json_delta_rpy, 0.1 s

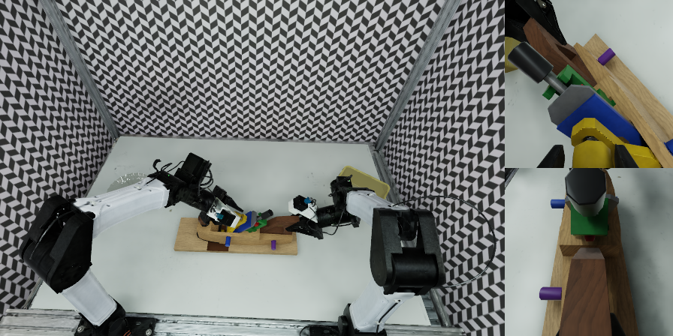R 281 -156 97, 0 86 -50, 100 -1 0, 22. L 286 6 135, -2 -77 -64, -71 46 -54, 39. Camera -110 -51 817, 65 2 -76, 4 -100 1

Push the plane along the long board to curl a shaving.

{"right": {"grip": 0.00}, "left": {"rotation": {"roll": 0.6, "pitch": 8.1, "yaw": 6.9}, "grip": 0.42}}
